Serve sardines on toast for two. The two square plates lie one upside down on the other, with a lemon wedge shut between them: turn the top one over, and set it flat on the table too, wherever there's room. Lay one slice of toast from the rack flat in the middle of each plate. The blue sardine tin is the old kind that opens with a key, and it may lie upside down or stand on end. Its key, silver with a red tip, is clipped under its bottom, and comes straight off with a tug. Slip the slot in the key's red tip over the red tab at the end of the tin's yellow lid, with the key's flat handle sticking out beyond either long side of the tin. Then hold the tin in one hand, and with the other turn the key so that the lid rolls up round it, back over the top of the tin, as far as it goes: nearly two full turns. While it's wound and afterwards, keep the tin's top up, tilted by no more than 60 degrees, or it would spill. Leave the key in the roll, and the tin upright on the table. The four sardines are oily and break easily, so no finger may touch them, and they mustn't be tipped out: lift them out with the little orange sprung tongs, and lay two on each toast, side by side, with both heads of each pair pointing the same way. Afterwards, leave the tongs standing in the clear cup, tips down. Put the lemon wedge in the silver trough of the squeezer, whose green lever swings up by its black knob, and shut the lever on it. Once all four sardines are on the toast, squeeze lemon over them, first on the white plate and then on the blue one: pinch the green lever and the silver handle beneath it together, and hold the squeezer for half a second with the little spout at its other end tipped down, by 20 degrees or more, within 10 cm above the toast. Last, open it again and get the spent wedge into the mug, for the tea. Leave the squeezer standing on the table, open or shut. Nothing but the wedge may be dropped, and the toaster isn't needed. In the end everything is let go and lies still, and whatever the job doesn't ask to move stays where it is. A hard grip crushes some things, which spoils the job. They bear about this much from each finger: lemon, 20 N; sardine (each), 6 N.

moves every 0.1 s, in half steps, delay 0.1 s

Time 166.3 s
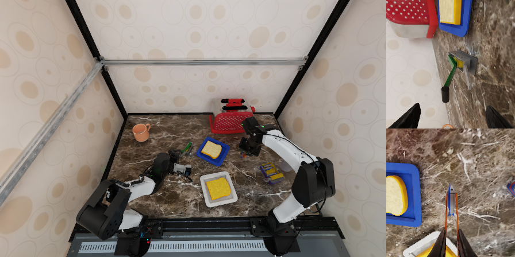C550 R565690368497598518592510463015 L479697365539546580478589459077

R395498538487412492500
R396500534485412491500
R397500532485412491500
R397502530485410491500
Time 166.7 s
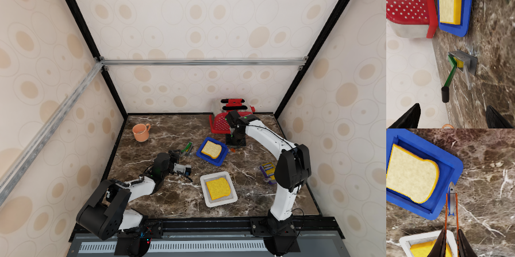C550 R548689376494599512600505503015 L479697365539546580478589459077

R401510531489418492500
R405520531495424495500
R435532512494448497500
R460540499496468499500
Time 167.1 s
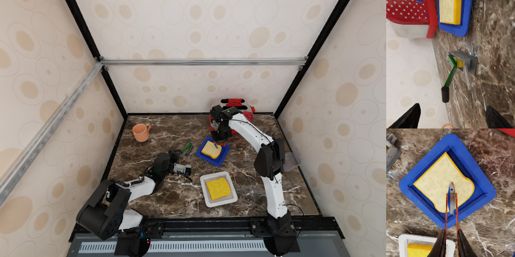C550 R532691384493599510592502539015 L479697365539546580478589459077

R482534489494484499500
R488528490494490501500
R487516494498494502500
R487514496498494502500
